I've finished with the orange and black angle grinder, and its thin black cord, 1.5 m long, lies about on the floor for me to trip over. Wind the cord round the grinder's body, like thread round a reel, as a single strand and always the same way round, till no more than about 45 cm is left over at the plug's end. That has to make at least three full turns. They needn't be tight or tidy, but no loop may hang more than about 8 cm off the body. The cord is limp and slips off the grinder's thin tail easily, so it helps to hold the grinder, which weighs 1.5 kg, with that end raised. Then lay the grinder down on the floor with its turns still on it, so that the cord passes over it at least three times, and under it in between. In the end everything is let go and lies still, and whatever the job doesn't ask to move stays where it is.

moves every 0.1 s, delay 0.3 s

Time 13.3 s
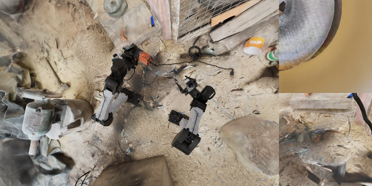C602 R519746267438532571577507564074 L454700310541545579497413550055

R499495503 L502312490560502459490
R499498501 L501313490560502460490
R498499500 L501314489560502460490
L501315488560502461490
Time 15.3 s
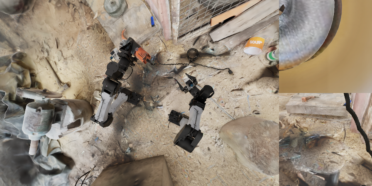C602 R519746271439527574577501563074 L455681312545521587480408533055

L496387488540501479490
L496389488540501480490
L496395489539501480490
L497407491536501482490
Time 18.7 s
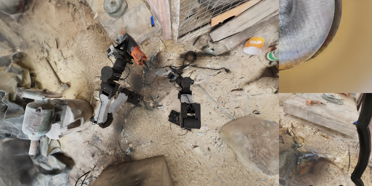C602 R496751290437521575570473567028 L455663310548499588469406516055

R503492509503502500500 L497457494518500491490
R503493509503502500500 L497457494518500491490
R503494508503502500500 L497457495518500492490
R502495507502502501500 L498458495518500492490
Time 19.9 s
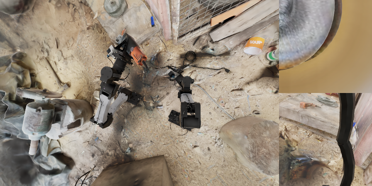C602 R497748293439519577572472564000 L455663310548498588469406515055

R527498466500499498529 L498458496517500491490
R526497463499498498521 L497458496517500491490
R517497466498496497540 L497458496517500491490
R513501466496495497539 L498458496517500491490
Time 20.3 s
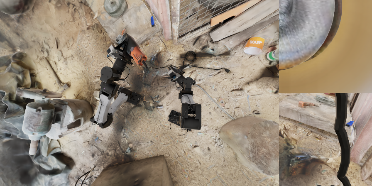C602 R500748291440519578573472563010 L455663310548498588469406515055

R505507473495495498526 L498458496517500491490
R499512480494495500506 L499458496517500491490
R495514485494496501500 L498458496517500491490
R495512488495497501500 L498458496517500491490
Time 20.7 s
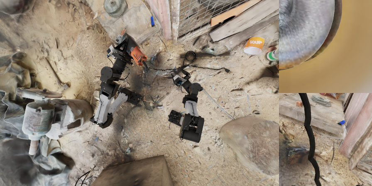C602 R510743283443518580573467560066 L455663310548498588469406515055

R496511489496497500500 L497458496517500492490
R497509490496498500500 L498458496517500492490
R498507492497498500500 L498458495517500492490
R498502495 L499458495517500491490
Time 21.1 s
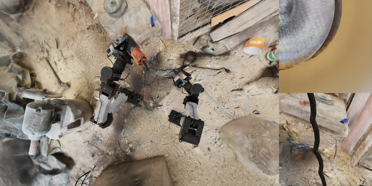C602 R510745281441520578572469562069 L455663310548498588469406515055

L498458495517500491490
L497458496517500491490
L497458496517500491490
L498458495517500492490
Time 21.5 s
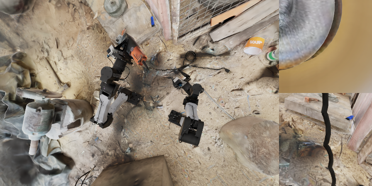C602 R509747278439522576571471565069 L455663310548498588469406515055

L499457495518500492490
L498457495518500491490
L497457495518500491490
R494500511 L497457495518500491490
R486501522502500499500 L497457494517500491490
R481501533503501498505 L498456494518500491490
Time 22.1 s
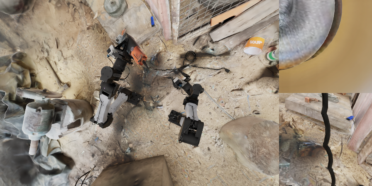C602 R509747278439522576570471565069 L455663310548499588469406515055

R480496540504502498505 L497456494518500491490
R486490539505503498479 L497456494518500491490
R489489534505504499477 L497456494518500491490
R494493524503504500469 L497456494518500491490
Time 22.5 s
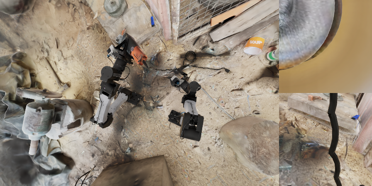C602 R504749282437524574568472567072 L455664310548499588469406515055

R496496516502503500481 L497456494518500491490
R499495511502503500460 L497456494518500491490
R499493510502502500467 L497455494518500491490
R498494509502502501485 L497455494518500491490
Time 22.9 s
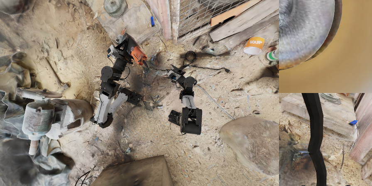C602 R500748290438523575568468566038 L455664310548499588469406515055

R498493509 L497455494518500491490
R498493509 L497455494518500491490
R498494508 L497455494518500491490
R498495507 L497455494518500491490
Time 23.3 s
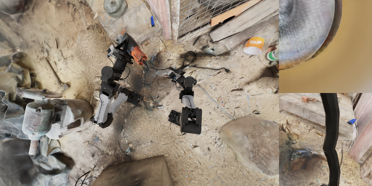C602 R500748290439523576569468565004 L455664310548499588469406516055

R499497505 L497455494518500491490
R500498503 L497455494518500491490
L497455494518500491490
L497455494518500491490
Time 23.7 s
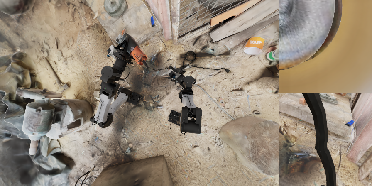C602 R500747292440522577570468564004 L455664310548499588469406516055

L497455494518500491490
R484491484509498490497 L497455494518500491490
R468481470518497480497 L497455494518500491490
R455472455526495472497 L497455494518500491490
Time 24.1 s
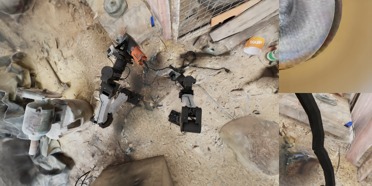C602 R500746292440521577570468563004 L455664310548499588469406516055

R456469452530496468497 L497455494518500491490
R469467459530500466497 L497455494518500491490
R479468464529503464497 L497455494518500491490
R496460474527506464497 L497455494518500491490
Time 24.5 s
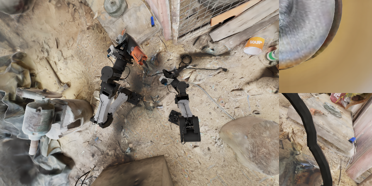C602 R487738283438516576559446560004 L455664310548499588469406516055

R507456481525507464497 L497455494518500491490
R513449489523507464497 L497455494518500491490
R511446488523505464497 L497455494518500491490
R509448488519504468497 L497455494518500491490
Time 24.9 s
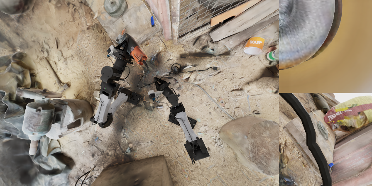C602 R476721270438507578536414537004 L455664310548499588469406516055

R507450489516503472497 L497455494518500491490
R506447493511503481497 L497455494518500491490
R505443496508503488497 L497455494518500491490
R505439498506502494497 L497456495518500491490
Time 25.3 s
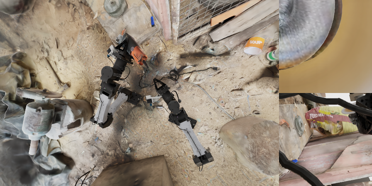C602 R478697266442501582512401510004 L455664310548499588469406515055

R504437499505502498497 L497456495517500491490
R503437499504501499497 L498456495517500491490
R503437499504501500497 L498457495517500491490
R504436500504501500497 L498456495517500491490
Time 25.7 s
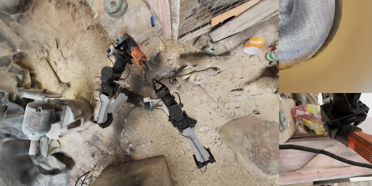C602 R479674265444496583504400498004 L455664310548499588469406515055

R504437502504501500497 L498457495517500491490
R505437504504501501497 L498456495517500491490
R505437505504501501497 L498457495517500491490
R499447514502501500497 L498457495517500491490
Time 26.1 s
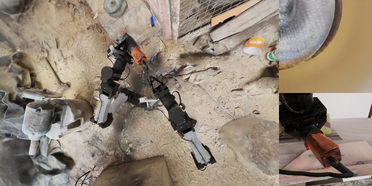C602 R478652266444490582507400493004 L455664310547498588469406515055

R492456521501500500497 L498457494517501491490
R482478531499499499497 L498457494517501491490
R476495538498498498497 L499457494517501491490
R472506540497497498497 L498457494518501492490
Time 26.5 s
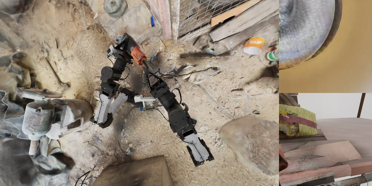C602 R477628270444482581510402486004 L455664310547498588469406515055

R470506539498497499497 L498457495518500493490
R469502534499496501497 L498457495519500494490
R468498530500494504497 L498457495520500496490
R471499532498494509497 L498456495520500497490
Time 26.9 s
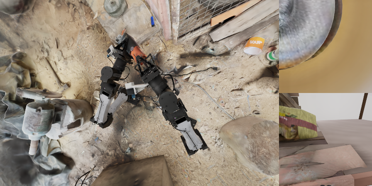C602 R470625282443485581509401488004 L455664310547498588469406515055

R473505537494494512497 L498456494520500497490
R485511538488493519497 L498457494520500497490
R498513536483491526497 L498457495520499497490
R512524534475488532497 L502455492521502497490
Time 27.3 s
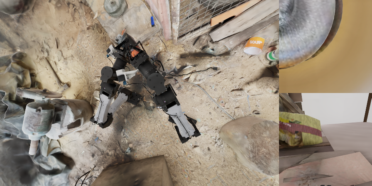C602 R458630297439487579512401493004 L455664310547499588472405513055

R519537535468485534497 L504455491521503497490
R521547532463483535497 L504454491520504494490
R519553527459481535497 L504452491519504491490
R515556519456481533497 L503450491517504485490
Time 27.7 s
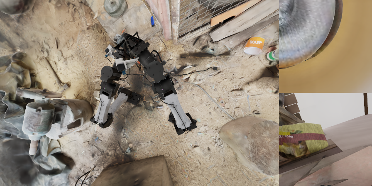C602 R458631307437481576537407508004 L453664311544500590478403511055

R511556513453481531497 L502449492516504480490
R507556507453483528514 L500447493515504478490
R504556503453484526500 L497447494515502477490
R503554500456490521510 L496449495516501481490
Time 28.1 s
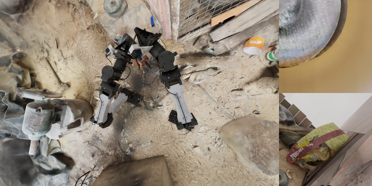C602 R465641315433482573560430538004 L454666311546502589483402511054

R505551497458495516500 L496452495516500485490
R509554493462499505505 L495454495517500488490
R513558488465501496505 L495454495517499489490
R519563483469502486505 L496454495517499490490
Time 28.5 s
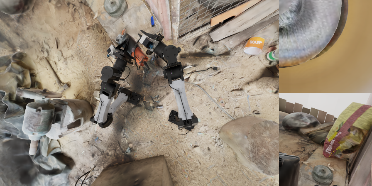C602 R466659318426496567565476572016 L455664310548500588472405515054

R522566477472502480500 L496454495518499490490
R526565471476502478500 L495454495518499490490
R528561467479502477500 L496455495518500490490
R533560460486504483508 L496455495518500490490
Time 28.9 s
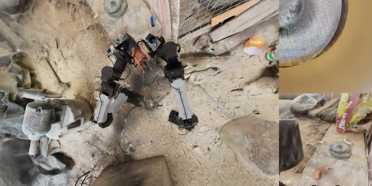C602 R467673317425516565565498576021 L455664310548499588470406516054

R535563454491505489508 L497455495518500491490
R536566452495507493509 L497455495518500491490
R532554460502507497505 L497455495518500491490
R522549475510507501513 L497455495518500491490
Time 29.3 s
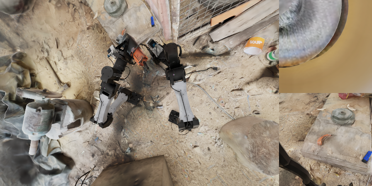C602 R474696308433545559567503574027 L455664310548499588470406516054

R514550485514507505511 L497456495518500491490
R507554494516507508516 L497456495518500491490
R504552500518507510510 L497456495518500491490
R502546504521507511515 L497456495518500491490
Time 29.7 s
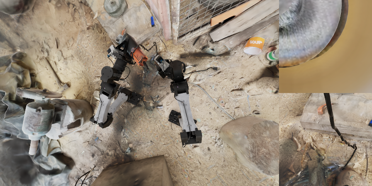C602 R481716294438552559571505570038 L455664310548499588469406516054

R500545506522507512510 L497456495518500491490
R499521507519505509506 L498456494518500491490
R499493508517504507500 L498456494518500491490
R499468511517502505500 L498456494518500491490
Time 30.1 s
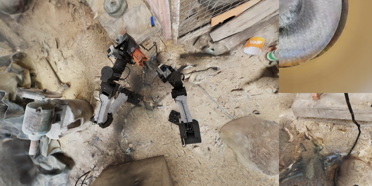C602 R483746289440543567576506565061 L455664310548499588469406516054

R500473507513501503500 L498456495518500491490
R501486501506501501500 L498456495518500491490
R501492499503501500500 L497456495518500491490
R501496498 L497456495518500491490
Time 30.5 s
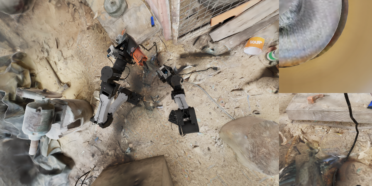C602 R483750291440531573578503563063 L455664310548499588469406516054

R501499497 L497456495518500491490
R501503497 L498456494518500491490
R501505497 L498456494518500491490
R500504498 L498456494518500491490
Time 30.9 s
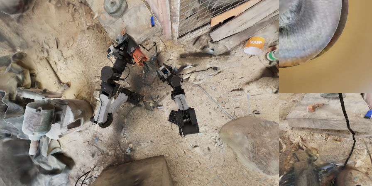C602 R483747291440527575578501562064 L455664310548499588469406516054

R500502499 L497456495518500491490
R500502499 L497456495518500491490
R500502499 L497456495518500491490
R500503499 L498456494518500491490
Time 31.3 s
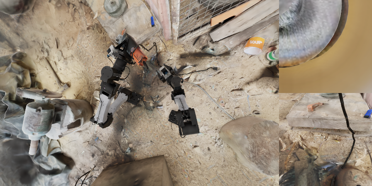C602 R483747291440527575578501562064 L455664310548499588469406516054

R500503499 L498456494518500491490
L497456495518500491490
L497456495518500491490
L497456495518500491490
L498456495518500491490
L498456495518500491490
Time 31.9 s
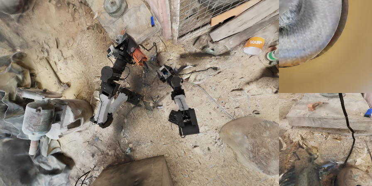C602 R483747291440528575578501562064 L455664310548499588469406516054

R495501521504499498506 L498456495518500491490
R489501542508497495506 L497456495518500491490
R484501561512496492508 L497456495518500491490
R482495568516496491505 L497456495518500491490
R481492567517496490508 L498456494518500491490
R481494565517496490506 L498456494518500491490
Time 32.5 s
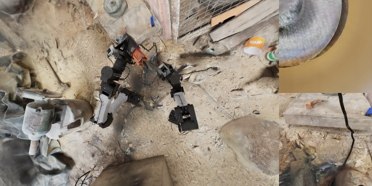C602 R482750294440529574578500563069 L455664310548499588469406516054

R479499555514497492500 L497456495518500491490
R478505544510498494500 L497456495518500491490
R476509536507498495496 L498456495518500491490
R475508535506499496500 L498456495518500491490
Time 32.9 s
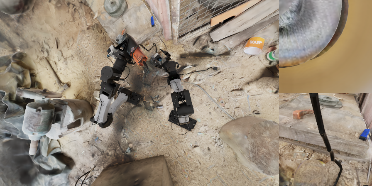C602 R476748318439523576574482565079 L455664310548499588469406516054

R478506533505500497474 L497456495518500491490
R481506529503501498476 L497456495518500491490
R489507520501501498469 L498456495518500491490
R495507513500501498481 L498456495518500491490
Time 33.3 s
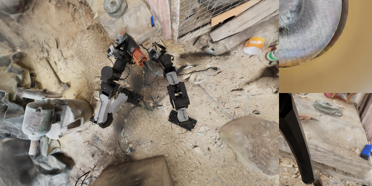C602 R467749330438519576571473565070 L455664310548499588469406516054

R500507508499501499460 L497456495518500491490
R500506506499501499465 L497456495518500491490
R500505506500501499483 L498456495518500491490
R500505506500500499495 L498456495518500491490
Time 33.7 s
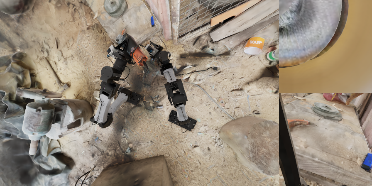C602 R464749335438518576571471564034 L455664310548499588469406516054

R500505506500500499495 L497456495518500491490
R500505506500500499495 L497456495518500491490
R500504506 L497456495518500491490
R500505505 L498456494518500491490
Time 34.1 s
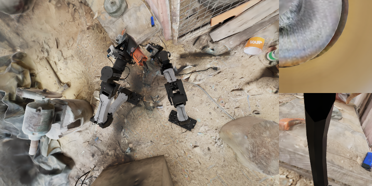C602 R464749335438519576571471564005 L455664310548499588469406516054

R501505503 L498456494518500491490
R501505501 L497456495518500491490
R501503501 L498456495518500491490
L498456495518500491490
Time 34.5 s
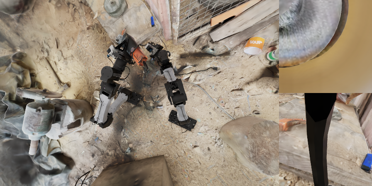C602 R463750336438519577571471564005 L455664310548499588469406515054

L498456495518500491490
L498456495518500491490
R506494477506500494495 L498456495518500491490
R511488454512500486495 L498456495518500492490
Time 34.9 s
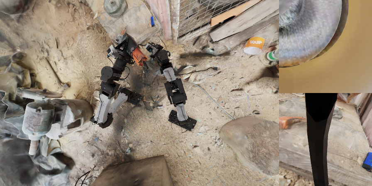C602 R463751336438519576571471564005 L455664310547499588469406515054

R516482434517500481495 L498456495518500492490
R514465431523499479495 L498456495518500492490
R511451434529498479495 L498456495518500492490
R512449435531498478495 L498456495518500492490
R513449436531499477495 L497456495518500493490
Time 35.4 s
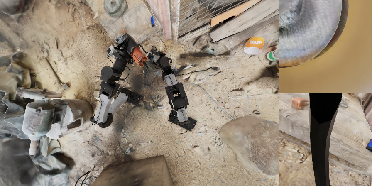C602 R468755321441527576565459564005 L455664310547499588469406515054

R514451437530500476495 L497456495519500493490
R512440448531502473495 L497456495519500494490
R511431458530504471495 L497456495520499495490
R511428466529507468495 L497456495521499497490
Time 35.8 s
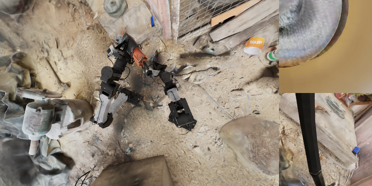C602 R471747302444524579552436556005 L455664310548499588470406515054

R513434469525509466495 L497456495521499497490
R512443472521511466495 L497456495521499498490
R511442475520512466495 L497456495521499498490
R507438477515511476495 L497456495521499498490
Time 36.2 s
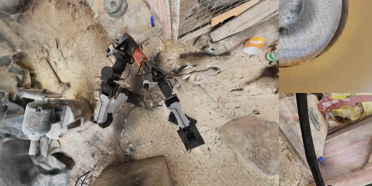C602 R472721285449509586529408527005 L455664310547499588474404513054

R505435478511511486495 L497456495522499498490
R503433480508510494495 L497456495522499499490
R502432480506510498495 L497456495522499499490
R502430480506509500495 L497457495522499499490
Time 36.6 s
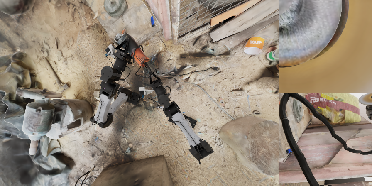C602 R471701276457504590504400506005 L455664310547499588481402509054

R502427479506509501495 L497457495522499499490
R503427481506509502495 L497457495522499499490
R504430484506509502495 L497457495522499500490
R511431493506508502495 L497457495521499499490
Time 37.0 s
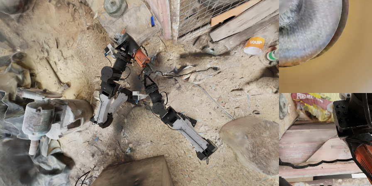C602 R468678270461498592501400499005 L455664310547499588488401505054

R517430499506506502495 L497457495521499497490
R522428505507504502495 L497457495520499496490
R525428508507502502495 L497457495520499496490
R530445515505500502495 L497457495519500495490
